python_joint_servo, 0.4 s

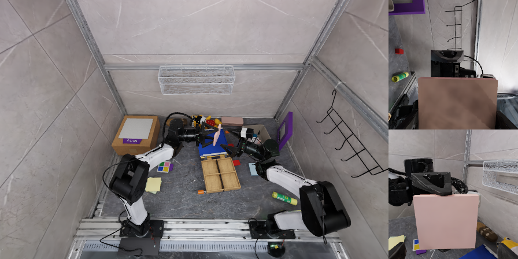R joints 14 80 35 58 -51 7, 326 -91 302, 41 90 15, 91 -42 5, 92. L joints -27 101 65 41 64 -92, 337 -36 308, -2 -100 3, -4 3 100, 76. Camera -122 54 892, 65 1 -76, 1 -100 0
right.servo_j([0.242, 1.397, 0.615, 1.019, -0.884, 0.129])
right.gripper.move(0.092)
left.servo_j([-0.472, 1.771, 1.141, 0.707, 1.118, -1.601])
left.gripper.move(0.076)

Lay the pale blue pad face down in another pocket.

right.servo_j([0.088, 0.955, 0.771, 0.109, -0.715, 0.108])
right.gripper.move(0.093)
left.servo_j([-0.523, 1.573, 1.099, 0.034, 0.839, -0.830])
left.gripper.move(0.034)
